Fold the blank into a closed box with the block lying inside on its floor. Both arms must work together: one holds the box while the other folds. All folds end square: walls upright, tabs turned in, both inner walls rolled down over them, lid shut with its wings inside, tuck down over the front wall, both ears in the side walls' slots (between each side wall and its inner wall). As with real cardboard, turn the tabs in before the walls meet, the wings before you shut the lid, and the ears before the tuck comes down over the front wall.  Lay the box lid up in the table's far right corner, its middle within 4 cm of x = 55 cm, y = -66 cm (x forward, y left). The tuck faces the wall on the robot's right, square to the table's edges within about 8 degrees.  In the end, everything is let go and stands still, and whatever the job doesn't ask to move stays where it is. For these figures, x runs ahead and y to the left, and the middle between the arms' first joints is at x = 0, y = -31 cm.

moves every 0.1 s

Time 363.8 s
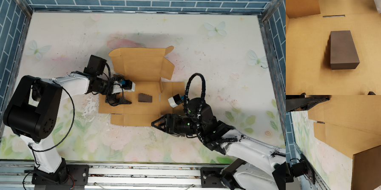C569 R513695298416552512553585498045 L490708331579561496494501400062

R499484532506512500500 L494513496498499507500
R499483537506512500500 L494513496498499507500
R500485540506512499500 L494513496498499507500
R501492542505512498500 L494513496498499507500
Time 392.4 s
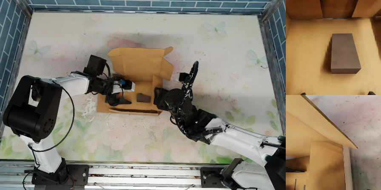C569 R521690330472561574588547495061 L490708331579561496494501400062

R504523500503502476491 L495513496498499507500
R501520500504502474493 L495513496498499507500
R499515500504501474489 L495513496498499507500
R500515499502501473492 L495513496498499507500
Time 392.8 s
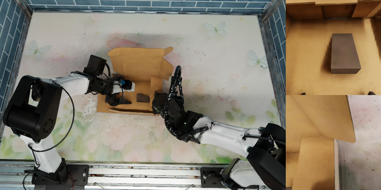C569 R520696330486563576596526496048 L490708331579561496494501400062

R501514498500501472488 L495513496498499507500
R502514497499501472492 L495513496498499507500
R504511497499501479500 L495513496498499507500
R504510496498501482492 L495513496498499507500
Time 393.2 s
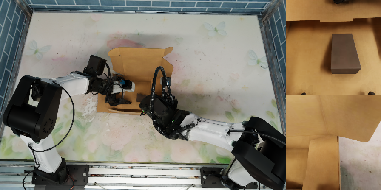C569 R519697330499564577600507496037 L490708331579561496494501400062

R502509496498501485492 L495513496498499507500
R497508497498501488476 L495513496498499507500
R495507497498501491480 L495513496498499507500
R497507498498501493489 L495513496498499507500
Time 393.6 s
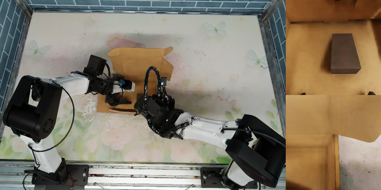C569 R518698330504564577600499496013 L490708331579561496494501400062

R499507498498501494500 L495513496498499507500
R499506497498500496500 L495513496498499507500
R499506497498500496500 L495513496498499507500
R499505497499500497500 L495513496498499507500
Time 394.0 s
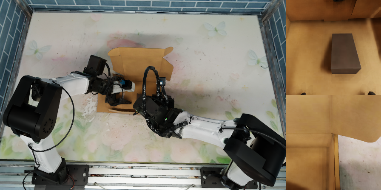C569 R518698330505564576600497496013 L490708331579561496494501400062

R499506497499500497500 L495513496498499507500
R499505497499500497500 L495513496498499507500
R499503498 L495513496498499507500
L495513496498499507500
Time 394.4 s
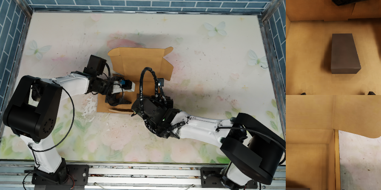C569 R518699330507565576600494496013 L490708331579561496494501400062

L495513496498499507500
L495513496498499507500
L495513496498499507500
L495513496498499507500
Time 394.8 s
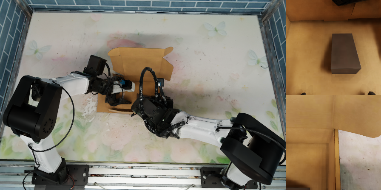C569 R518699330507565576600494496013 L490708331579561496494501400062

L495513496498499507500
R500500500 L495513496498499507500
R501500499500501501500 L495513496498499507500
R502500499500501502493 L495513496498499507500
R502499499500501502493 L495513496498499507500
R502500499 L494500494499499506500
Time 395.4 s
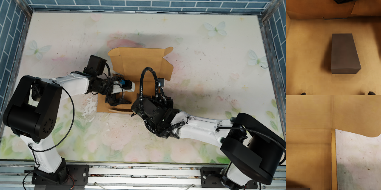C569 R518699330507565576600495495007 L490708331579561496494501400062

R502500499 L494488493499499505500
R502500499 L494473493499499504500
R502500499 L495459493499500501500
R502500499 L498459497
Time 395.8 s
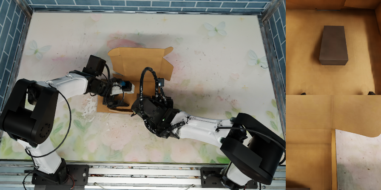C569 R518699330507565576600495495007 L487707328574567494496496400062

R502500498 L503446504504501494500
R502500499 L507433511507502491500
R502500499 L508436513509502489500
L503440514506498489492
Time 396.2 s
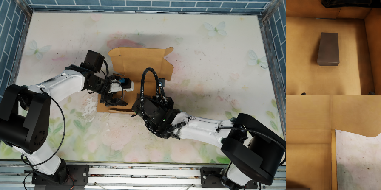C569 R518699329507565576600496494007 L486699326572569492496493400061

L496449512501494489492
L487455511496488490486
L482455511493484489490
L478456509491482489485
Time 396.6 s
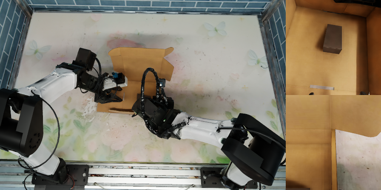C569 R518699329507565576600496494007 L481696327572569494506486401046

L476460504489481489490
L476465501488480489485
L477467501487480489489
L480467507488480489486
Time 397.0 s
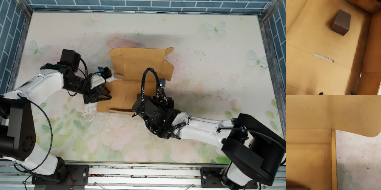C569 R518699329507565576600496494007 L469695326572569498529468410025

L482467513488480489492
L486468518489480490491
L489468523489479490495
L491469529490479490493
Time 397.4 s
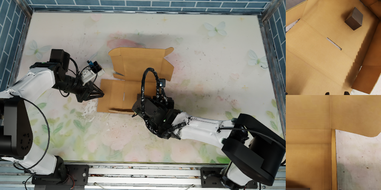C569 R518699329507565576600496494006 L462694328572569501546453424014

L491472532489478491495
L491474534488478491495
L490474535488477492500
L491476536488477493500
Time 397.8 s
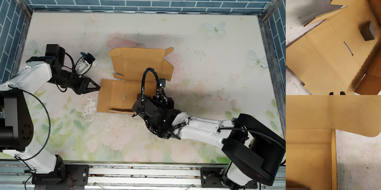C569 R518699329507565576600496494006 L458694334572570503560441445007

L491477536488477494500
L495481541489477494493
L497483546489477494493
L502485547491479495500
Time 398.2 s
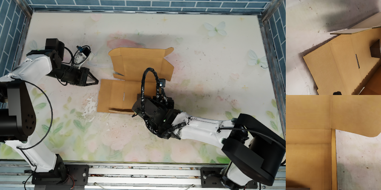C569 R518699329507565576600496494006 L456696341570571504568434468000

L505485546494482495500
L507483541498486495500
L508480538501488495500
L509479534503491494500
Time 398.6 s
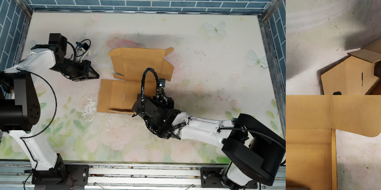C569 R518699329507565576600496495006 L456700349568573505573433490000

L508476529505493494500
L508476527506494494500
L508475527506495495500
L510475528506495495500
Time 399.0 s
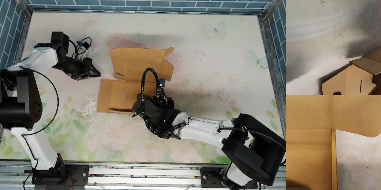C569 R518699329507565576600496495006 L457701352567574506574433497000

L510476529506495495500
L510477527505494494500
L509476525506495494500
L507474523508496494500
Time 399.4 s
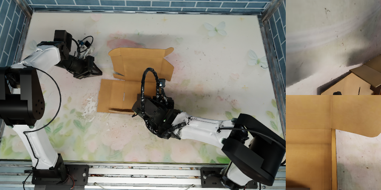C569 R518699329507565576600496495006 L458702354567574506574433502000

L507472522509498494500
L506472522510499494500
L506472521510499494500
L506473520510500494500
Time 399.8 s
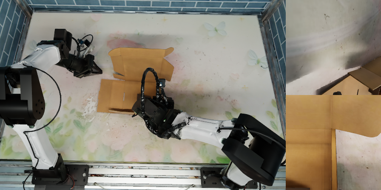C569 R518699329507565576600496495006 L458701356567574508574433503000

L506475517509500494500
L506480511507500495500
L504485505505500496500
L502489502503500498500
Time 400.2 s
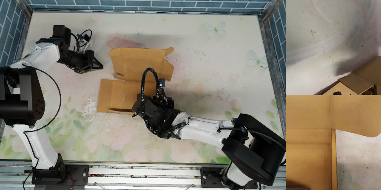C569 R518699329507565576600496495006 L460698359570571511571430500000

L501491500
L500494500
L500498499
hold
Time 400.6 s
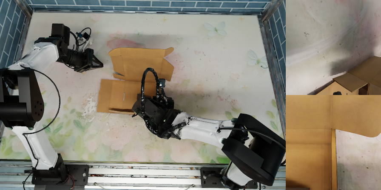C569 R518699329507565576600496495006 L460695359571570513570429498000

L499502499
L499502499
L499502499
L499502499
L499502499
L499502499
L500502499
L500502499
L509504503
L518506507
L526509510
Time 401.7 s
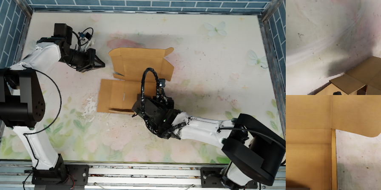C569 R518699329507565576600496495006 L463695359571570512570429497000

L529511513
L528514516
L527517517
L526518517499497501500
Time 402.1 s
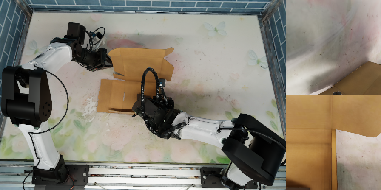C569 R518699329507565576600496495006 L473696361571569511570429496000

L527518517
L527517518
L528517518
L521515514501497501500
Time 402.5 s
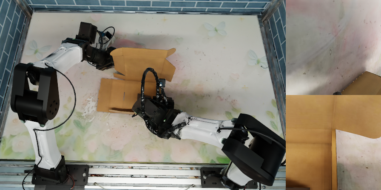C569 R518699329507565576600496495006 L481699364571569512570429497000

L517516508
L507517498
L497518491499498502500
L489519484499498502500
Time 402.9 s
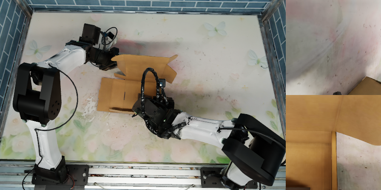C569 R519699329508565576600495495006 L483701364571569514570429498000

L485512482
R497500501 L486504485502498501500
R497499501 L487499490505498500500
R497500501 L488496494509495500500
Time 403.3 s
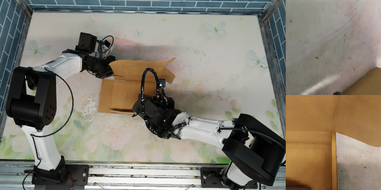C569 R519699329508565575600494495006 L479704356570570514571430500000

R498499501 L487494498512492500500
L488493498514489500500
L490492500516487500500
L494493498516487500500
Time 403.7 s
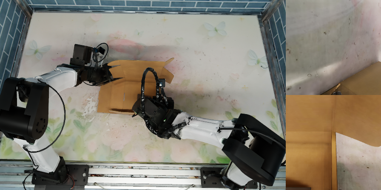C569 R518699329506565575600496495006 L476704350568569526571430500000

L498492497516487500500
L503493497515488500500
L508493496514489499500
L511493498513490499500
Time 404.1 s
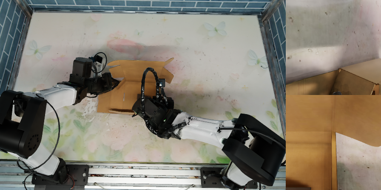C569 R518699329506565575600496495006 L477704343565566538571430499000

L511494498512490499500
L512494500510492499500
L512495500508494499500
L507495503507495499500
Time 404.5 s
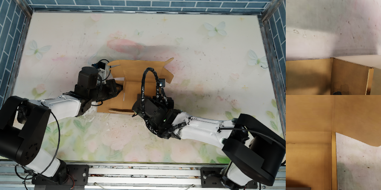C569 R518699329506565575600496495006 L481705339563564544572430499000

L504496504506496499500
L501496505505496499500
L500496506504497499500
L491495498504498499500
